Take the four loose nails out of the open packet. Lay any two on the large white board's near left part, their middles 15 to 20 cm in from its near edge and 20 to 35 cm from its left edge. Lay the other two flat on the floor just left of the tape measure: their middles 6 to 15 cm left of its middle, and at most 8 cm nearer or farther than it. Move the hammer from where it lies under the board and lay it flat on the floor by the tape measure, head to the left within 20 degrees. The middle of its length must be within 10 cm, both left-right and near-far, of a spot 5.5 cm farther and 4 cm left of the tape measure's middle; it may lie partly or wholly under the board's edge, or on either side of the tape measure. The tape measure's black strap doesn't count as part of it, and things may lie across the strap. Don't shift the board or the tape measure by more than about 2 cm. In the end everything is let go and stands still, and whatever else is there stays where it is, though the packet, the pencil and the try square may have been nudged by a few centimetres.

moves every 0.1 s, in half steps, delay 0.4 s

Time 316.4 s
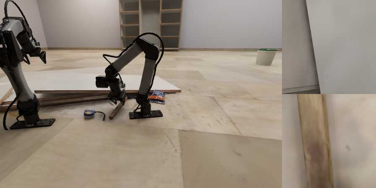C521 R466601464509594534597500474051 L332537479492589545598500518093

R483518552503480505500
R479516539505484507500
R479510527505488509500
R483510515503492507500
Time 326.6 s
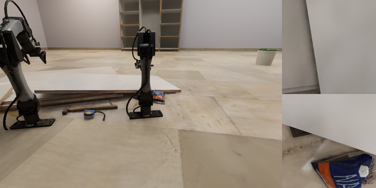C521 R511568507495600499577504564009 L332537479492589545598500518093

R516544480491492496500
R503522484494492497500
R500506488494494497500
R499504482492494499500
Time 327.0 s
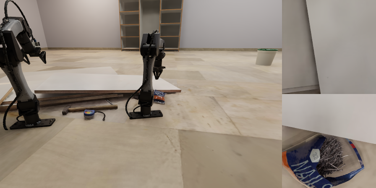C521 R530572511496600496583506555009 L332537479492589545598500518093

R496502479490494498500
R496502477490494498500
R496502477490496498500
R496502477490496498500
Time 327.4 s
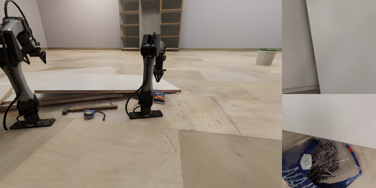C521 R532578512497600496583505556009 L332537479492589545598500518093

R494502477490496500500
R494502475490496500500
R494502475490496500500
R494502477490496500500
R494502477490496500500
R494502475490520498500
R494502477488544498500
R494502475488564498500
R494502475488576498500
R494502475488580498500
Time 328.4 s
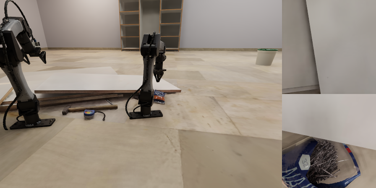C521 R532578512497600496582504557009 L332537479492589545598500518093

R494502475488584498500
R494502475488562498500
R494502475488538498500
R494502475490520500500
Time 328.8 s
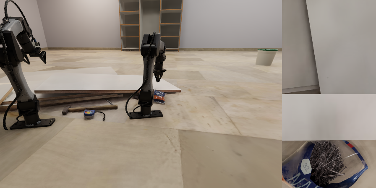C521 R532578512497600497593504536009 L332537479492589545598500518093

R494502475490510500500
R494502475490506500500
R494502475490502500500
R494502475490502500500
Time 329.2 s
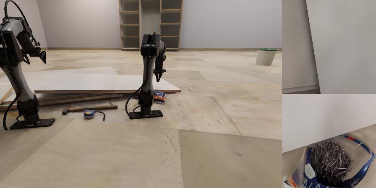C521 R532578512496600497600504504009 L332537479492589545598500518093

R494502475490500500500
R494502475490500500500
R494502475490500500500
R494502475490500500500
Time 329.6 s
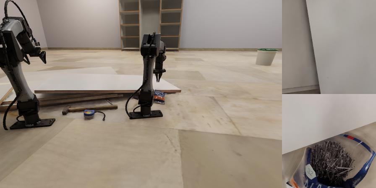C521 R532578512496600497600504500009 L332537479492589545598500518093

R494502475490500500500
R494500477490500500500
R495498481492500499500
R496498487
R499498492
R499496492
R499496494
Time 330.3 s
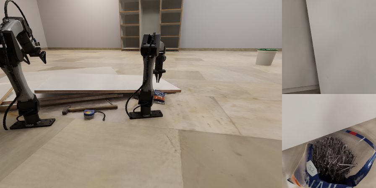C521 R532579510495600494600505500009 L332537479492589545598500518093

R499496494
R499496494
R499496494
R499496494
R499496494
R499496496
R498496498
R498496500
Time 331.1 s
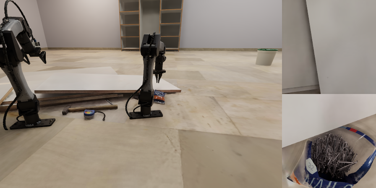C521 R532579510496600493600504499009 L332537479492589545598500518093

R498496502
R498496502
R506514509511500498500
R513532519519502493500
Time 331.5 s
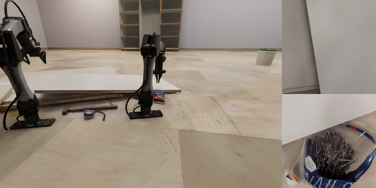C521 R532579509496600492600504499009 L332537479492589545598500518093

R518548525526502492500
R524550539530502489500
R525542543528502491500
R525532541524500492500
R520522536519500493500
R517518529515500495500
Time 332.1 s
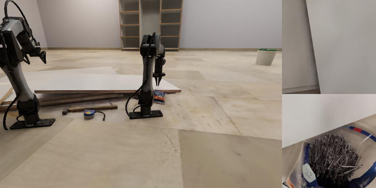C521 R532586507497600494600503499009 L332537479492589545598500518093

R514510523513498496500
R513504521511498496500
R511500518509498497500
R509498516507498497500
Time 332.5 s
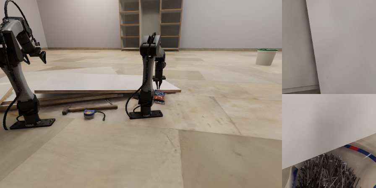C521 R533592510499600501600501498009 L332537479492589545598500518093

R508498514507498497500
R508498514506498499500
R508498514506498499500
R508498512506498499500
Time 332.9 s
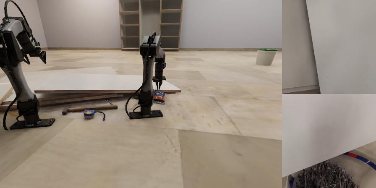C521 R534593511500600503600500498009 L332537479492589545598500518093

R508498512506498499500
R508498512506498499500
R508498514506498499500
R508498514506498499500
R506498511
R505498509
R505498509
R505498509
R505498509
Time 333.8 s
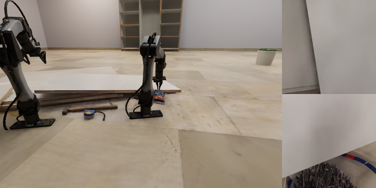C521 R534593511500600504600500498009 L332537479492589545598500518093

R505498509
R505498507
R503498507
R501498504
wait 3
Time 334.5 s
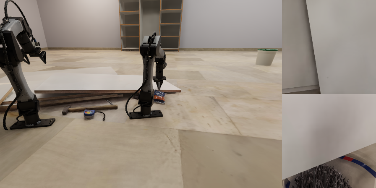C521 R535593512501600505600499499009 L332537479492589545598500518093

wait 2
R500514500496500501500
R501530496489502504500
R499542492485502505500
R500550490483502507500
R500544490485502505500
R497536491487502506500
R497532491487500504500
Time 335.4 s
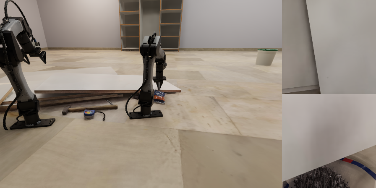C521 R535594512500600503600500499009 L332537479492589545598500518093

R496532489487500504500
R496530489487500504500
R496530489489500504500
R496530489487500504500
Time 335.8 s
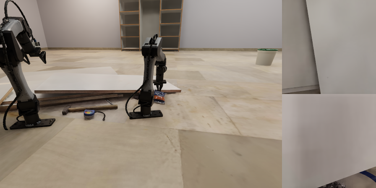C521 R535600511498600497600502498009 L332537479492589545598500518093

R496530489487500504500
R496528489487500504500
R496528489489500504500
R496528489489500504491
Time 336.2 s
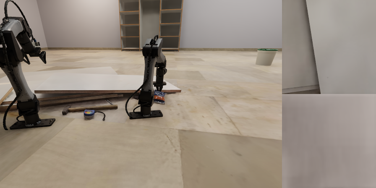C521 R535603510496600493600503498009 L332537479492589545598500518093

R496526489489500504491
R490526488491500506500
R490526488491500505500
R490526488491500505500
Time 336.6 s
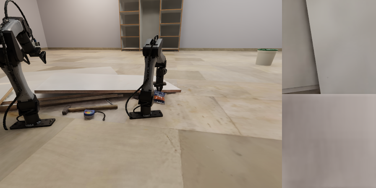C521 R535603510496600492600503498005 L332537479492589545598500518093

R493512493493500505500
R496496497495500503500
R500480502498500502500
R503462507502500500500
R508434510
R512412510
R507388505
R499378494
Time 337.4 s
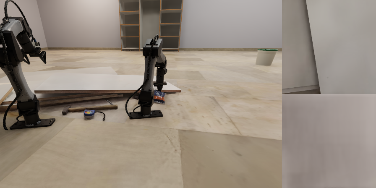C521 R536602511497600492600503498001 L332537479492589545598500518093

R490396478491498505500
R487416471489498506500
R487452469489498506500
R487476471489500506500
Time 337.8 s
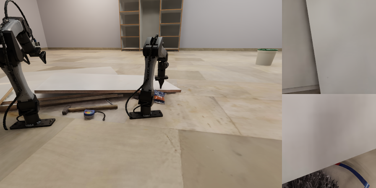C521 R539592515498600496600502497001 L332537479492589545598500518093

R490490478491500505500
R492490486
R494490491
R495490493
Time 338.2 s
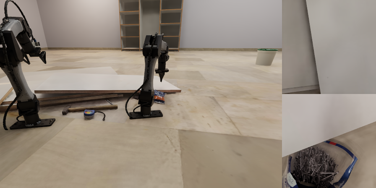C521 R539578515498600495600502498001 L332537479492589545598500518093

R495490493
R495490495
R495490495
R495490495
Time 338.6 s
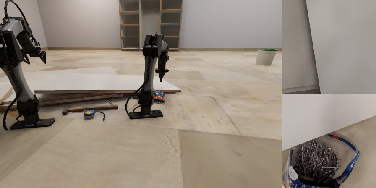C521 R538578513497600493600503498001 L332537479492589545598500518093

R495490495
R495492495
R496492497
R496492497
R496494499
R498494500
R498494500
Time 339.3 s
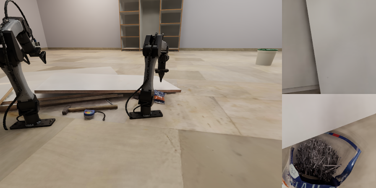C521 R538578513497600492600503498001 L332537479492589545598500518093

R498494500
R498494500
R498494500
R498496500
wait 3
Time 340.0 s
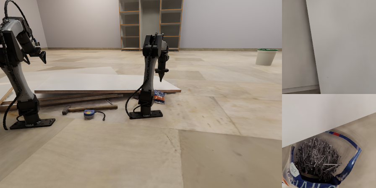C521 R538578513497600492600503498001 L332537479492589545598500518093

hold
R473498489502494500500
R449498477502490500500
R406500457500480500500
R377502448500474500500
R358506440500472500500
R355506438502472498500
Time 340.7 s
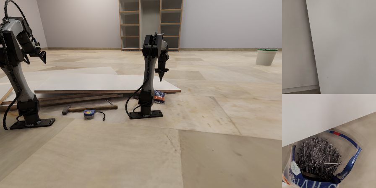C521 R537576512497600493600503499001 L332537479492589545598500518093

R353508433502474498500
R355510434502476498500
R358514432500478498500
R358516428500480498500
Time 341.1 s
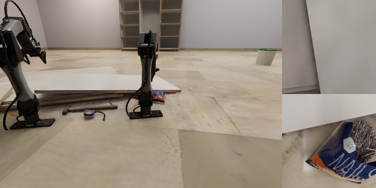C521 R516574502498600493598503517001 L332537479492589545598500518093

R359520424500482498500
R361520423500482498500
R361522425502484500500
R361522427502484500500
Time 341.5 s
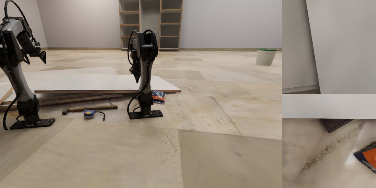C521 R490573490500600496592502539001 L332537479492589545598500518093

R356526428502484500500
R352524431502482500500
R348524428504480503500
R349526425503478505500
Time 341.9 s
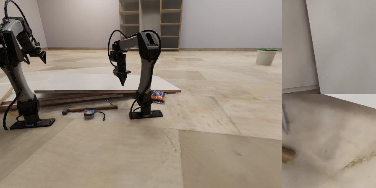C521 R469574477500600497583501556001 L332537479492589545598500518093

R352528421503476505500
R352530417504474503500
R353534415504472503500
R355536411502472500500
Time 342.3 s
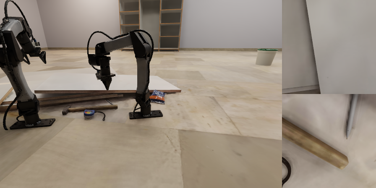C521 R443576461501600496570502572001 L332537479492589545598500518093

R361542412502470498500
R365544413502470498500
R395574427503474494500
R423600442503476492500
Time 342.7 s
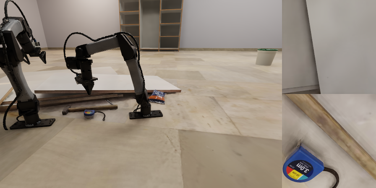C521 R419579445499600497555503584001 L332537479492589545598500518093

R463618469504484489500
R476620488503490492500
R484598497
R488584500
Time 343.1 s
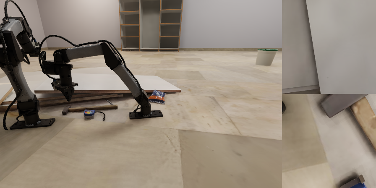C521 R396584431496600496541505591000 L332537479492589545598500518093

R487576502
R491576503
R496566501
R498556502
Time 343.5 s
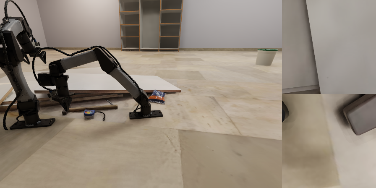C521 R394596427500600497536503593000 L332537479492589545598500518093

R498546502503500496514
R502544502503500496510
R504544503503500494506
R506542503503500494500
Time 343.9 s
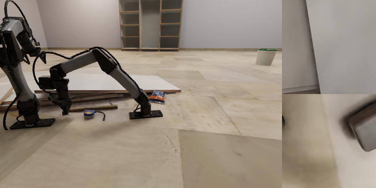C521 R393601427498600496536504593000 L332537479492589545598500518093

R504538503503500494500
R504538503503500494500
R504536503503500494500
R504536503503500494500
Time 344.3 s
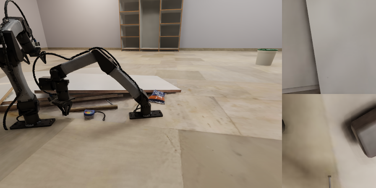C521 R392602427498600496536504593010 L332537479492589545598500518093

R504538503503500494500
R504538503503500494500
R504536503503500494500
R504536503503500494500
R504538503503500494500
R504538503503500494500
R504536503503500494500
R504538503503500494500
R504538503503500494500
R504538503503500494500
R506538503503500494500
R506538503503500494500
R506534503503500492500
R504530503503500494500
R504528503503500494500
R502526502
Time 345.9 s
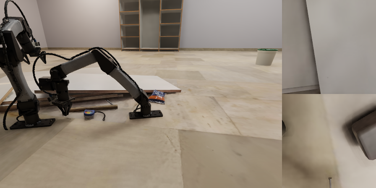C521 R392602427497600496536504593009 L332537479492589545598500518093

R502524502
R502524502
R502524502
R502524502
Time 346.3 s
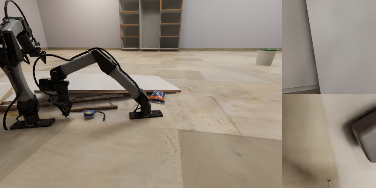C521 R392603427498600496536504593009 L332537479492589545598500518093

R502524502
R501520504
R499512504
R497502504
R497500504
R497500504
hold
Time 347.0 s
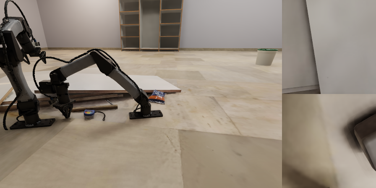C521 R393606427501600497536503593009 L332537479492589545598500518093

hold
R497500504
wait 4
R500474500
R502448500
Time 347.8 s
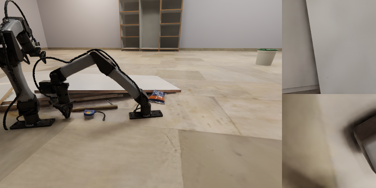C521 R393607427500600497536503593009 L332537479492589545598500518093

R509402506
R521366510500504500500
R567366534500516498500
R610374558501528496500
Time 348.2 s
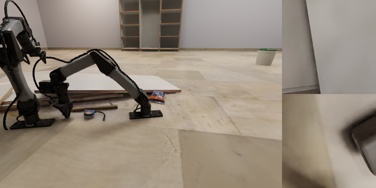C521 R393606428500600498536502593009 L332537479492589545598500518093

R648400583501540496500
R654424594500548498500
R650450592500548500500
R639462588500548502500
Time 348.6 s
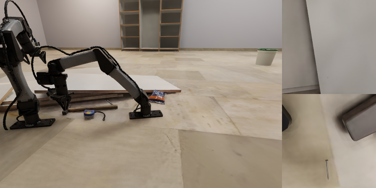C521 R395592429499600498538502592009 L332537479492589545598500518093

R633466585501546504500
R636466583501546504500
R638466581501544504500
R642468580502542502500
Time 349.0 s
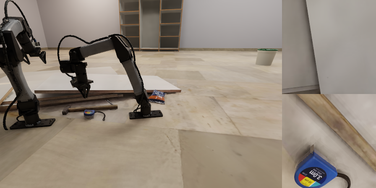C521 R417582443503600498557500582009 L332537479492589545598500518093

R649472575500540500500
R654478572498536498500
R656480568497534495500
R655482564495530495500
